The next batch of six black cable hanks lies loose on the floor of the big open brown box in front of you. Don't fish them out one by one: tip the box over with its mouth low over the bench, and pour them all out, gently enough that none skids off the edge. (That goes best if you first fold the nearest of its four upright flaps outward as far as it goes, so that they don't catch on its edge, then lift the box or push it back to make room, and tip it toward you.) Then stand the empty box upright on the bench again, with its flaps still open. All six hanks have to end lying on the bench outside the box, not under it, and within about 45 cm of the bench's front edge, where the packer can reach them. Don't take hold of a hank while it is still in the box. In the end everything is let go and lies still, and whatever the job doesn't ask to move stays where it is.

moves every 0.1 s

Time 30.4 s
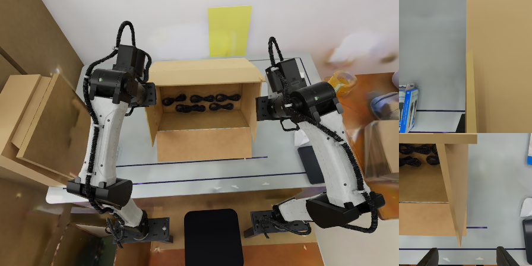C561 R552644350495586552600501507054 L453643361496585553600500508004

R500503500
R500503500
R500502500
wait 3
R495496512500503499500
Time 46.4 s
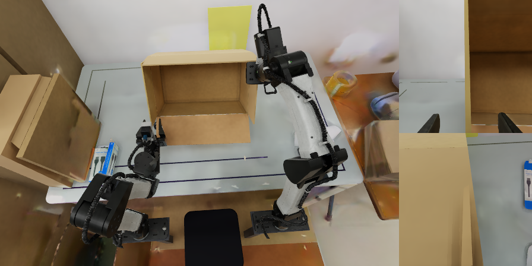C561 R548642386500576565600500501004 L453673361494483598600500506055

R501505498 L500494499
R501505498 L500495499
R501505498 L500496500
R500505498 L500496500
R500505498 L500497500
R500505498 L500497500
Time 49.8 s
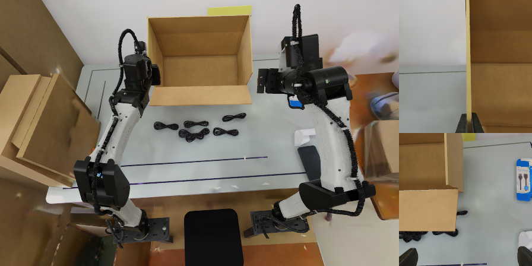C561 R557630368494572569600506502093 L451646406496536593600501504004

R510489472500495494500 L496523533483498498500
R510489472500495494500 L496524532487498498500
R510489472500496494500 L495525532489498498500
R509490474500496494500 L495527534491498498500
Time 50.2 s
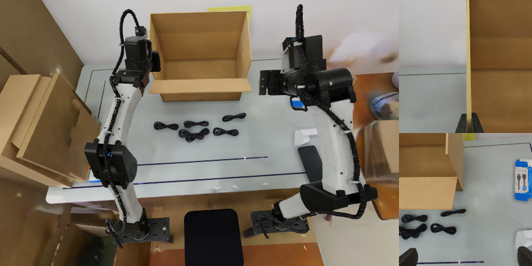C561 R558629365494572569600504504093 L450645417496542591600500504004

R506492479500497495500 L495528535491498499500
R504497488499498497500 L495529533492498499500
R502500496 L496530529492498499500
L496530521492498499500
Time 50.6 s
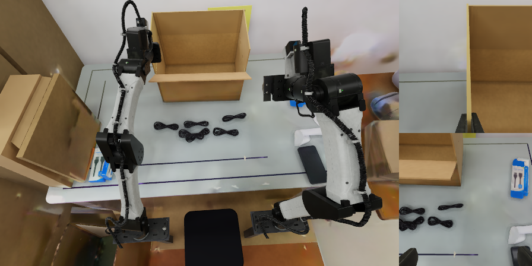C561 R559628360494573568600501507093 L449645428496542591600499504004

R500499503 L496530517492499500500
R500500504 L497529509492499500500
R499501504 L497528505492499500500
R499501504 L497527501492499500526
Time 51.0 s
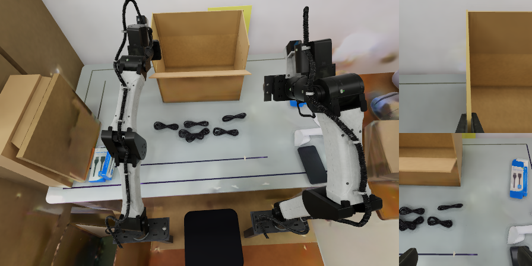C561 R560627360494572569600501507093 L449646431496543590600499505009

R499501504 L498527500492499500526
R499501503 L499517492495499500540
R499500502 L503505485498500500540
L504490474501500500540
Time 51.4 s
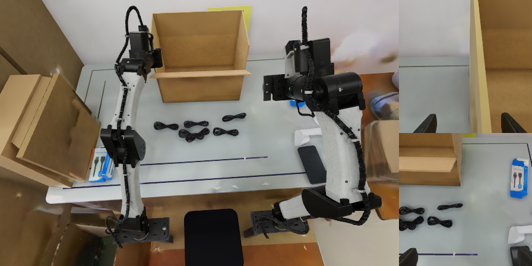C561 R559628361495573568600501507093 L447659427495555583600501506067

L505457466509500499533
L505436466515500499520
L503432464516500499508
L501445466513500499500
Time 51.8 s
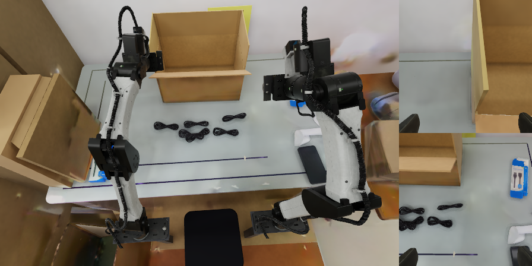C561 R559628361495573568600501507093 L446648415494553585600501506093

L501463467509500499500
L502476479507500499500
L502481482506500499500
L502481484506500499500
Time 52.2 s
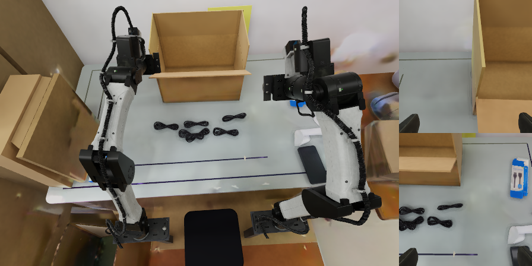C561 R559628361495573568600501507093 L446644407494552585600501506093

L502481483506501499500
L501478483506501499500
L501478484506501499500
L501481486506501499500
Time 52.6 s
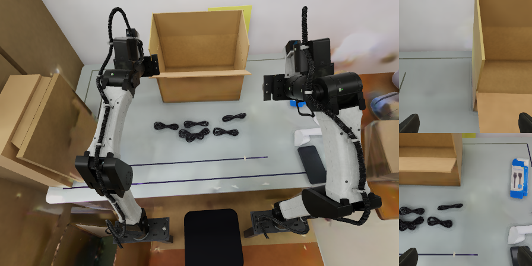C561 R559628361495573568600501507093 L445641403494551586600500506093

L501486487504501499500
L501488488504501499500
L501488488503501499500
L502488487503501499500
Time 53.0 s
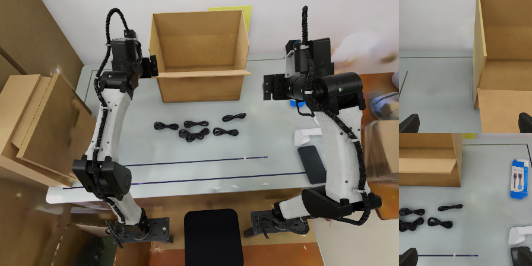C561 R559628361494572569600501507093 L445640401494551586600500507093

L502488490504501499500
L503489491504501499500
L503491493503501499500
L503491495503501499500
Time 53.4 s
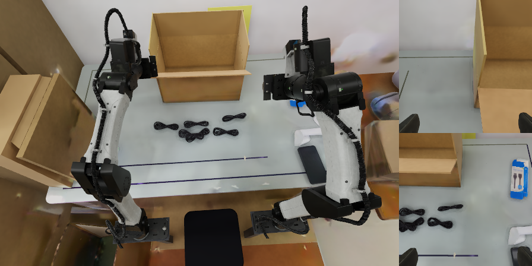C561 R559627361494572569600501507093 L444640400494551586600500507093

L503491495503501499500
L503491495504501499500
L503491496503501499500
L503491498504501499500
L503492502504501499500
